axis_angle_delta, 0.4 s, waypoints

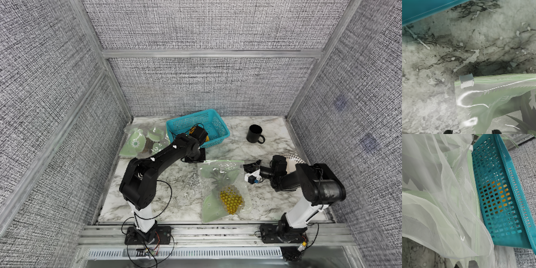R 307 -159 77, 43 87 -25, 53 -2 85, 5. L 328 80 115, 21 -17 -96, -1 -98 17, 30. Camera -121 66 887, 63 0 -78, -1 -100 0

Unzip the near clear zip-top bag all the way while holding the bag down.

right position: -0.7 0.3 -0.3; rotation: 0.26 0.61 0.75 2.2; gripper: 0.0
left position: 0.6 0.2 -0.3; rotation: 0.29 -0.56 0.77 1.0; gripper: 3.1
